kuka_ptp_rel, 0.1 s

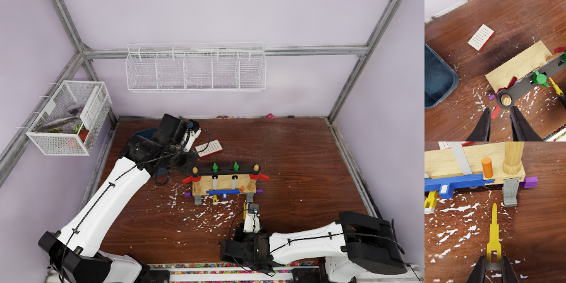R joints 82 91 43 -30 51 81, 170 -60 63, 79 1 -62, -5 -100 -8, 15. L joints -31 79 90 -65 -1 0, 298 133 279, 49 -29 -82, -51 -86 0, 24. Camera -121 63 886, 63 -1 -78, -1 -100 0

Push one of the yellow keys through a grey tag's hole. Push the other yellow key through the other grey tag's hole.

R: PTP_REL {A1 -0.63, A2 1.43, A3 0.77, A4 2.08, A5 -0.06, A6 -2.47}
R: GRIP(0.0)
L: GRIP(23.9)
